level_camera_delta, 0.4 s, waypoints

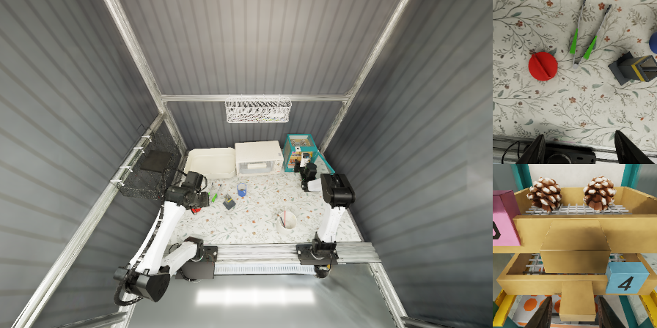R 361 763 654, 0 18 98, 100 0 0, 43. L -237 676 308, -5 94 33, 98 -1 17, 60. Camera 882, -1 77 63, 100 1 0

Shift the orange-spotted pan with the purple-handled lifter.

R501490467502500500501 L500500500500500500499
